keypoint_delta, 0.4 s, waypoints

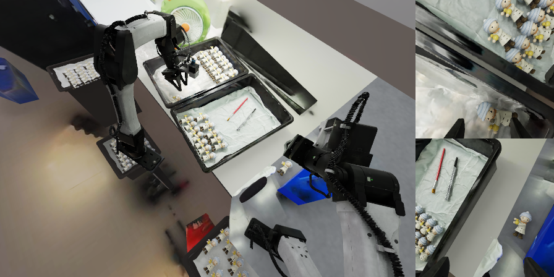R 272 495 206, 2 81 59, 86 29 -43, 70. L -107 588 547, 29 89 -35, -49 -18 -85, 42. Camera 721, 0 90 45, 100 0 0

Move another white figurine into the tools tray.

R500500500496499502504502498 L607495370484504502482509513
